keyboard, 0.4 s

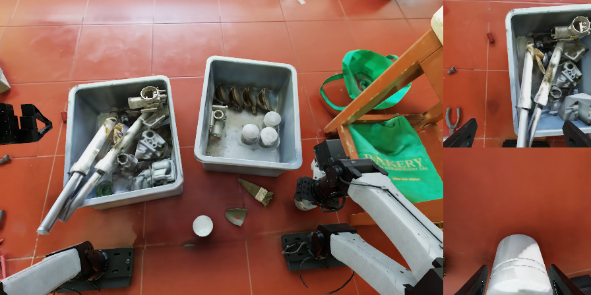R 298 680 114, -1 100 -6, 96 -1 -27, 69. L -375 409 203, -3 90 43, 99 -2 11, 95. Camera 719, 4 92 38, 100 -5 0

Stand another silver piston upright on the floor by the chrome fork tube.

R> a1 r45 w1 i8 j1
